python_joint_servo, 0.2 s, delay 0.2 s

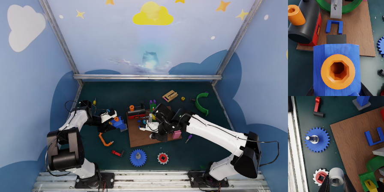R joints 53 86 75 -56 -12 -25, 181 -4 173, 6 43 -90, 99 -16 -1, 21. L joints 12 89 55 -52 48 81, 283 233 110, 19 -71 -67, -96 -28 3, 57. Camera -132 60 879, 64 -2 -77, -1 -100 2
right.servo_j([0.933, 1.507, 1.305, -0.975, -0.210, -0.443])
right.gripper.move(0.021)
left.servo_j([0.207, 1.549, 0.956, -0.902, 0.837, 1.418])
left.gripper.move(0.057)

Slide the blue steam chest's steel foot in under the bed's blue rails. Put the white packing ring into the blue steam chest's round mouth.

right.servo_j([0.972, 1.631, 1.471, -0.863, -0.285, -0.497])
right.gripper.move(0.008)
left.servo_j([0.060, 1.455, 0.661, -0.468, 1.329, 1.346])
left.gripper.move(0.044)
